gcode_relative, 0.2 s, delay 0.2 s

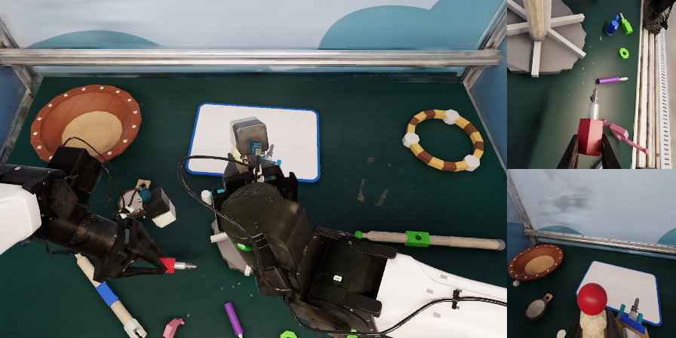R 295 22 277, 94 26 -24, 26 -96 -1, 18. L 207 159 113, -13 -71 -69, -89 -22 39, 23. Camera 4 10 703, 54 -1 -84, -1 -100 1

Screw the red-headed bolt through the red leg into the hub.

T1 G91 G1 X0.0 Y0.0 Z0.0 A0.0 B0.0 C0.0 S0.0
T2 G91 G1 X25.3 Y-8.7 Z25.6 A-3.3 B-1.5 C4.4 S0.0
